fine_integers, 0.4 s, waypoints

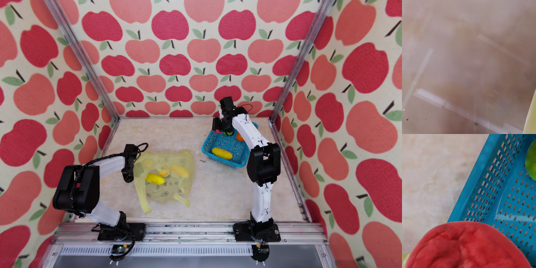R 481 -151 188, 43 24 -87, 4 -97 -24, 60. L 276 310 19, 17 8 -98, 49 -87 1, 5. Camera -129 -59 879, 64 1 -77, 0 -100 -1
48107,-15122,18753,-28208,268,-6388,5985,27621,30956,1864,-29914,-7779,-2854,489

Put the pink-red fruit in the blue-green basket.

52120,-18249,11047,-27876,-352,-7035,5400,27620,30955,1862,-29900,-7808,-2839,206
